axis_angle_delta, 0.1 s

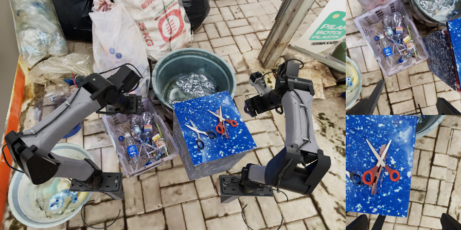R 273 -335 197, 34 14 -93, 40 -92 0, 87. L 236 164 222, 32 -4 -95, 4 -100 5, 81. Camera -167 -28 908, 48 3 -88, 3 -100 -2

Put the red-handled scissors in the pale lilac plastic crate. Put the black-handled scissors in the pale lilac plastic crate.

right position: 0.4 0.8 -1.4; rotation: 0.13 -0.22 0.97 6.1; gripper: 8.0
left position: -0.3 -2.8 -1.4; rotation: -0.19 0.06 0.98 3.6; gripper: 8.1
